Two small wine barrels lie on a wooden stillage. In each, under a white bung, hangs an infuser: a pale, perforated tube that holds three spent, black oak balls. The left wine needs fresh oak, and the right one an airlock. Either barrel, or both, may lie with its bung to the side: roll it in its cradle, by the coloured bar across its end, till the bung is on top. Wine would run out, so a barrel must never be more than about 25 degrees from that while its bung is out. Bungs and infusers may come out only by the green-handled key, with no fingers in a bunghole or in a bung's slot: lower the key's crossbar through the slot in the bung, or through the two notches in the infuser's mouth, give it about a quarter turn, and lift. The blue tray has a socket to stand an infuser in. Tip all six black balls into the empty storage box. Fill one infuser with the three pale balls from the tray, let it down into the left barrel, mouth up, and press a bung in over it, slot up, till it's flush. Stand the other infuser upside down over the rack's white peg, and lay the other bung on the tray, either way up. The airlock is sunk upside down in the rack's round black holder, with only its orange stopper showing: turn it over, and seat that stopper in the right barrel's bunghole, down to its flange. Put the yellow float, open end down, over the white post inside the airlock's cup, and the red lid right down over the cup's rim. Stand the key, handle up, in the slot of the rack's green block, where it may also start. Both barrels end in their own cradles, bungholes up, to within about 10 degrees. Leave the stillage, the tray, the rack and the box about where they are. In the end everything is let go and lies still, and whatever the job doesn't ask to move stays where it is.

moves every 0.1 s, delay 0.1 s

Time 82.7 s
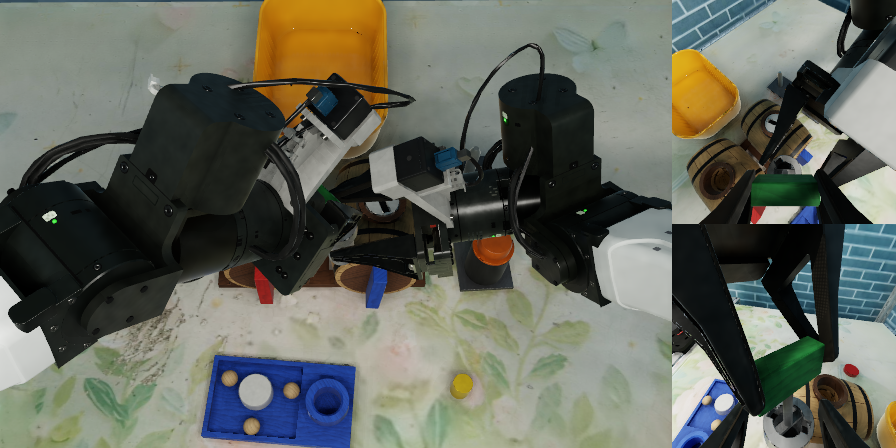C562 R501635324402519495492488599051 L503625325555566551567501426044

R499510504
R499510504
R499509503
R500505502
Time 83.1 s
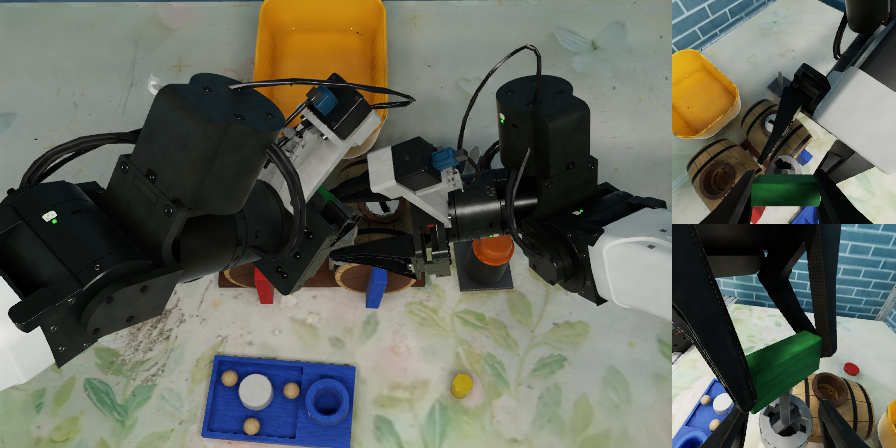C562 R501637325402520495493489599051 L503625325555566551567501426044

hold
hold
R500500500500500500460
R500500500500500500460
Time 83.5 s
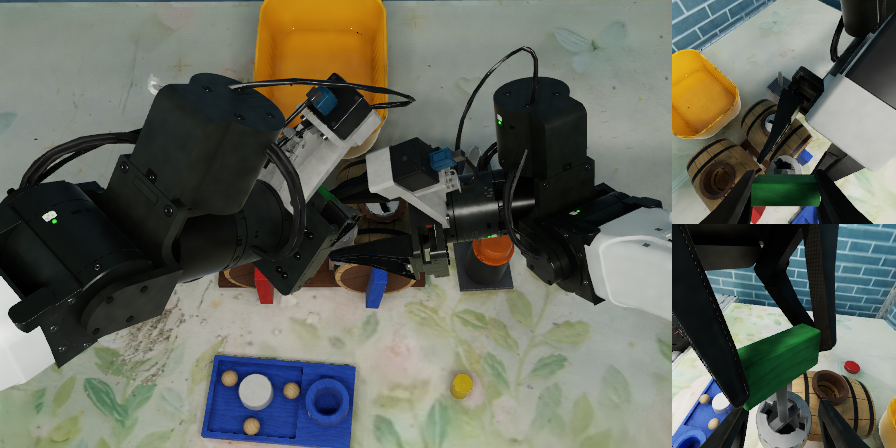C562 R501637325402520495493489599034 L503625325555566551567501426044

R500500500500500500467
R500500500500500500466
R500500500500500500466
hold
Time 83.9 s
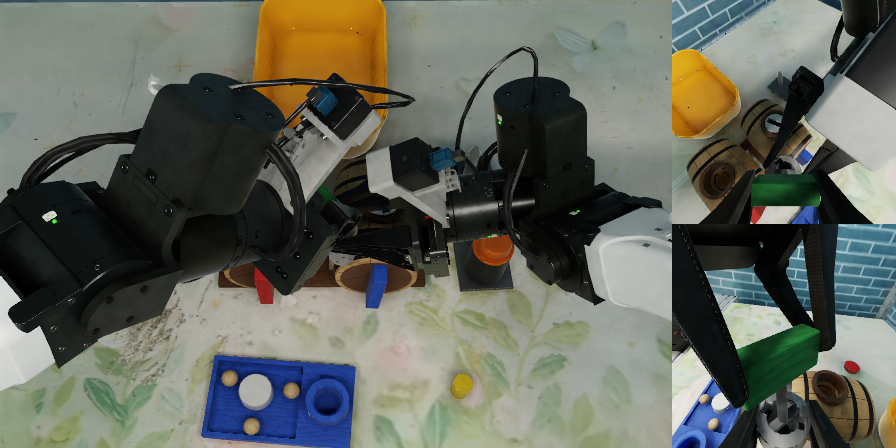C562 R501637325402520495493489599035 L503625325555566551567501426044

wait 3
L505500493501512502490
L510501485503524503490
L508502481504537506490
L506503477505546507490
L504502480504547507490
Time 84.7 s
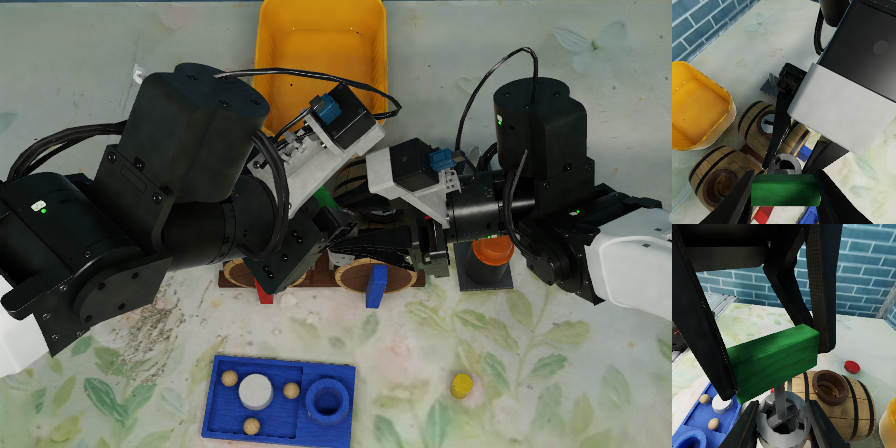C562 R500637325402520495493489599035 L502625324561566543553506415044

R501500502 L503501484503545507490
R502501502 L504500487502541506490
R502501502 L502499488502538505490
R502502502 L502498489502534504490
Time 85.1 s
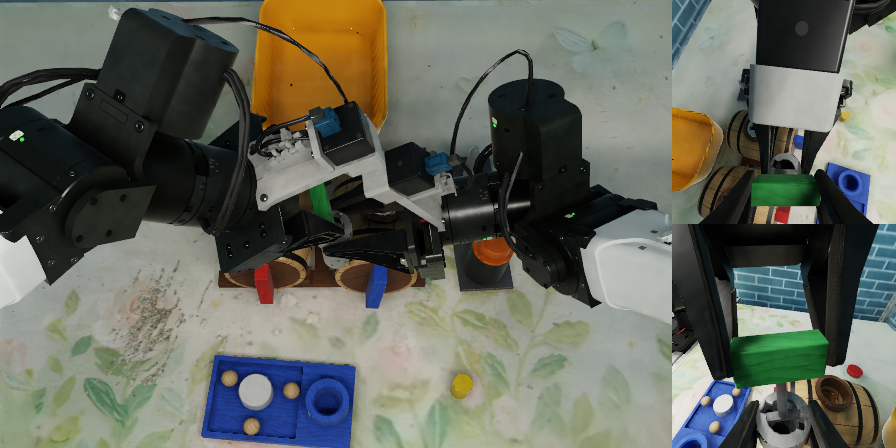C562 R500636324402519494491488599035 L502625323569570518513513402044

R502502502 L501497490502530503490
R502502502 L500496491501527503490
R502502501 L500496491501525502490
R502502501 L499495491500523502490
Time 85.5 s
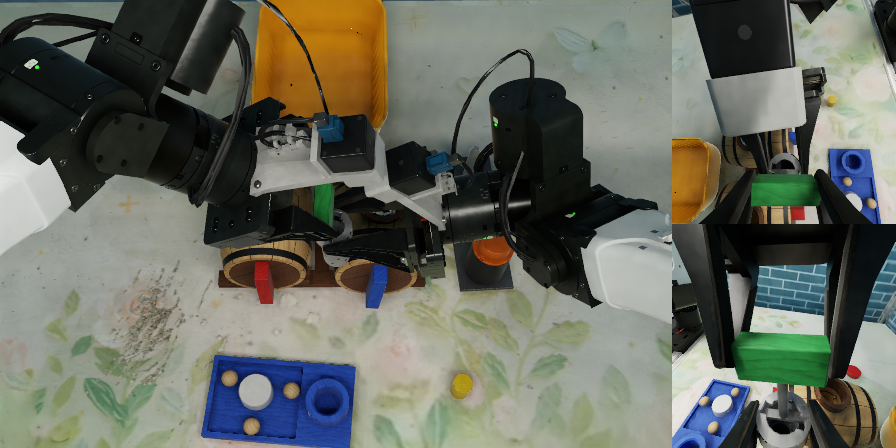C562 R500636324402519494492488599035 L502625323569572505491515402044

R501503500 L498495490500522501490
R501503500 L497495490500521501490
R501502500 L496494489499521501490
R501502500 L498493492500519500490
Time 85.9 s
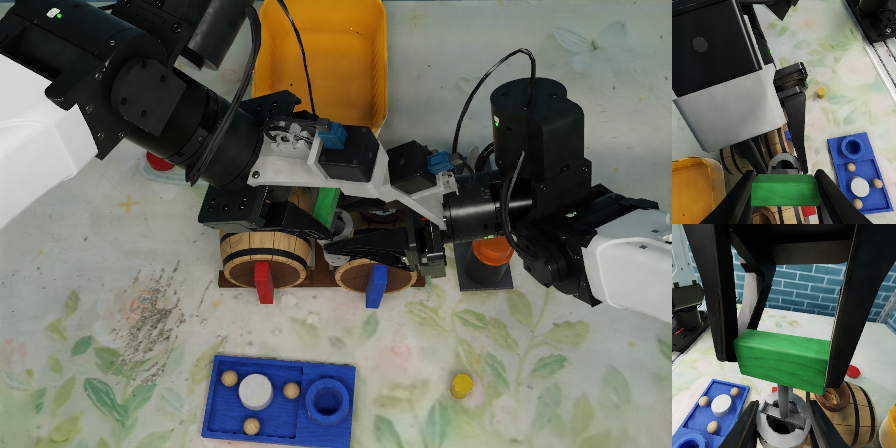C562 R500636324402519494492487599035 L502625323566575494472518406044

R501502500 L499492495500518500490
R500503499 L501492498499512498490
R500503498 L502491500499507497490
R499502497 L503491503498499496490
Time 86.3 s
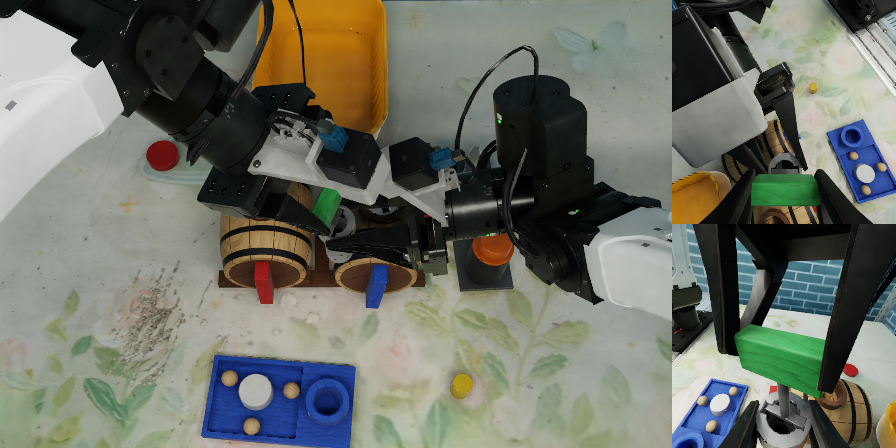C562 R500636325402519495493488599035 L502624323563576487458519411044

R499502497 L504489506498493494490
R499502497 L504489507497489494490
R499502497 L503488506496486493490
R498499497 L502485507498485493490
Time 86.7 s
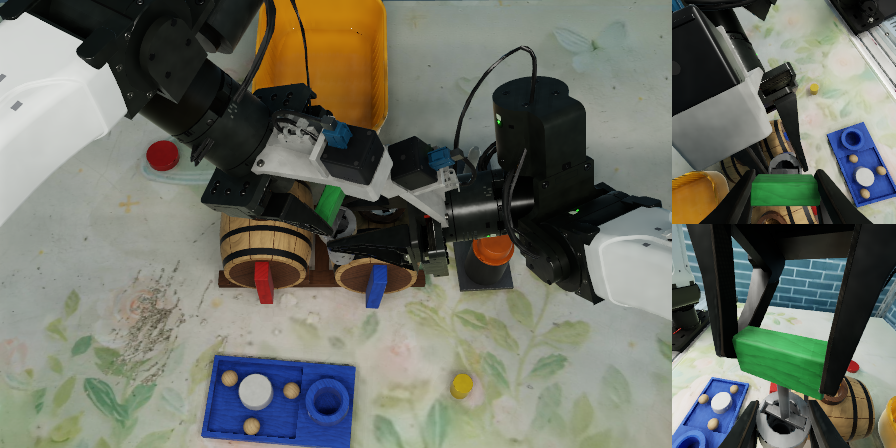C562 R501637325402521496494490599035 L503625324564576488464517408044

R498498497 L502483509499484493490
R499498497 L498485500499490495490
R499497498502498501490 L495490492499496497490
R498494500503498502490 L494497488498504500490
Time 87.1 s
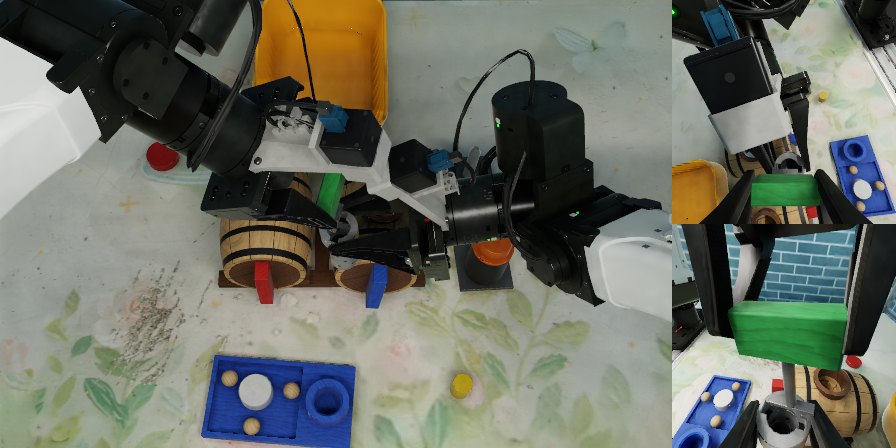C562 R501639325403522496494493600035 L503622324568573495474518405044

R498491501504498503490 L495503485497510503490
R498490502505498503490 L500501495498511502490
R498490502505498503490 L505496506499510501490
R498491502504499502490 L506498508497503500490
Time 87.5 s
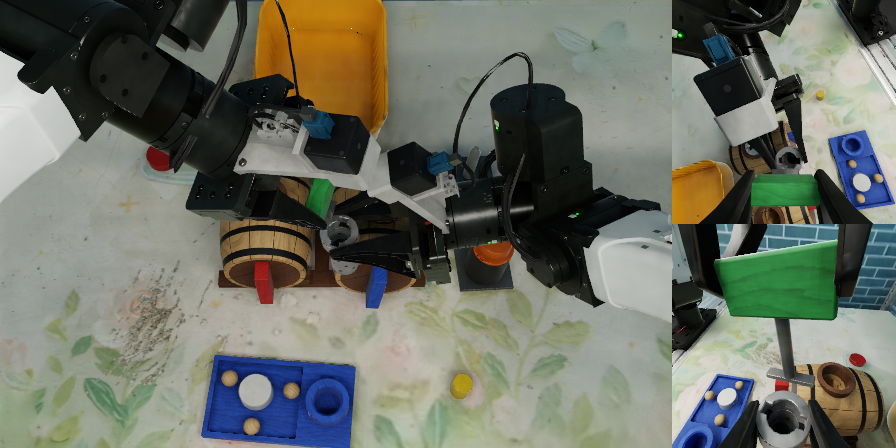C562 R501639324403522495493493600035 L502618324568573495469523408044

R498492503504499502490 L504502502494497499490
R498493503503500502490 L500506491491496500490
R499495502 L498506487491496500490
R500498501 L499501488493498500490
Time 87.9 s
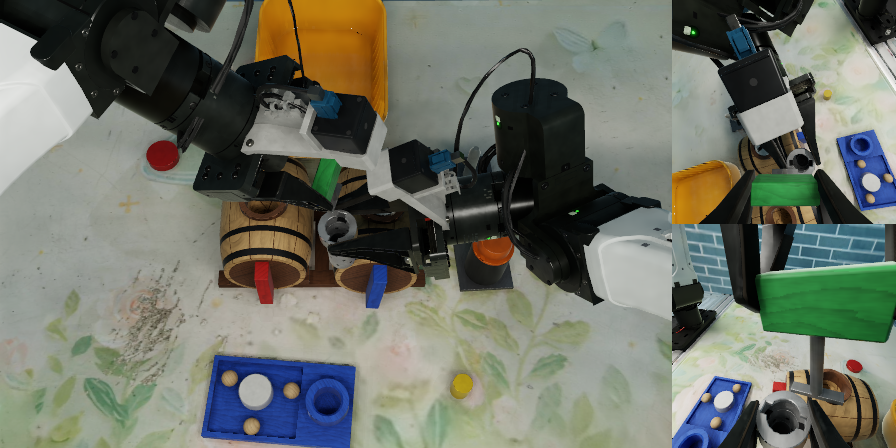C562 R501637325402520495492490599035 L502619326568573495470522407044

L500498490495499499490
L501499492496500499490
L502500493496500499490
L502501493496500499490
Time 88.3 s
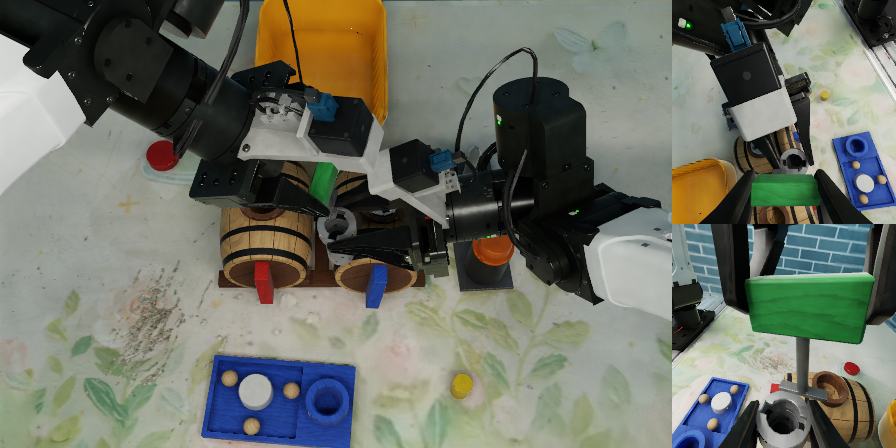C562 R501637325402520495492488599035 L502619325568573496472521406044

L501500493495500500490
L501500493496501500490
L501500494497501499490
L502499495
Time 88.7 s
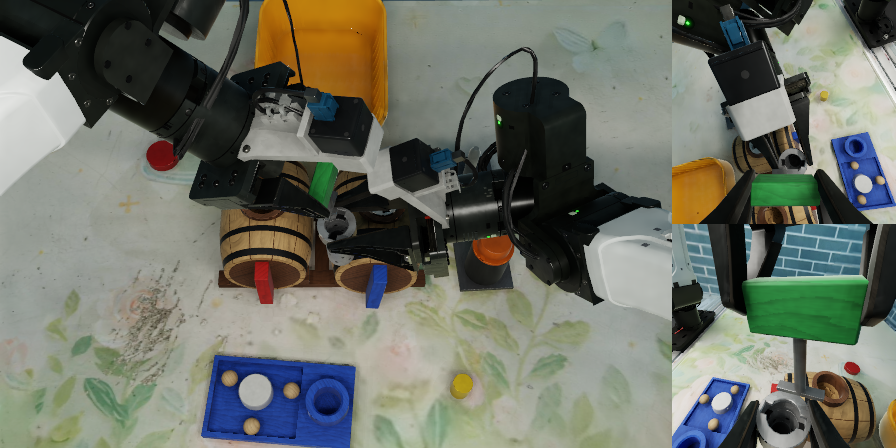C562 R501637325402520495492489599035 L501619325568573495473519406044

L502499496
L501500497
hold
hold
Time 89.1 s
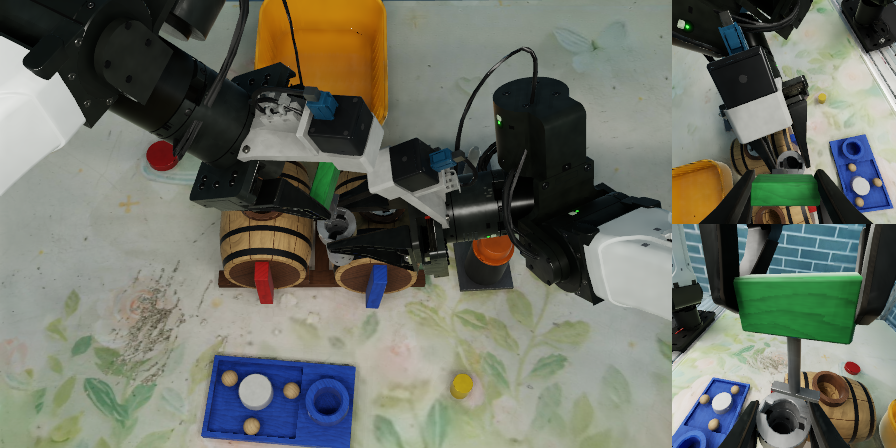C562 R501637325402520495492489599035 L502619324569572494473518406044

hold
hold
hold
hold
